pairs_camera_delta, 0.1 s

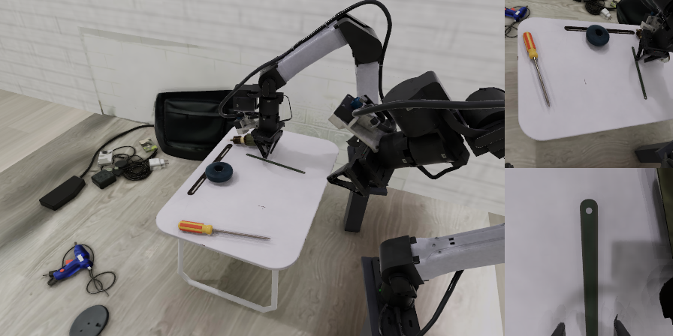R 47 -49 1111, 0 79 61, 49 -53 69, 29. L 167 -14 652, -57 12 81, 53 -71 47, 90. Camera 679, 0 -79 -61

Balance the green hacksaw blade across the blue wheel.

R: position x=+4 y=+15 z=+11 rotation rx=-0.4 ry=-0.1 rz=-1.3 grip=+1 | L: rotation rx=-0.1 ry=+0.1 rz=+0.0 grip=+1
